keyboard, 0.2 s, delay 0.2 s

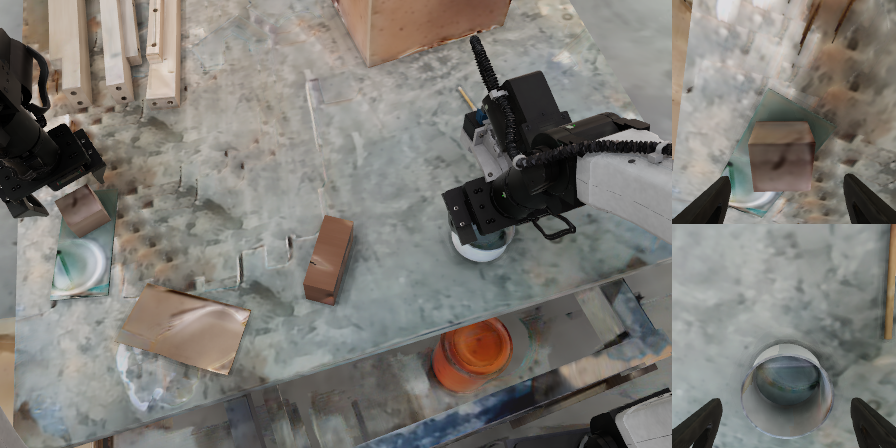R 190 647 340, -9 96 26, 94 0 34, 94. L -377 651 378, -2 100 6, 80 -2 59, 80. Camera 718, -1 89 45, 100 2 0

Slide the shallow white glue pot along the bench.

R> f3 s1 k1 L> f3 x1
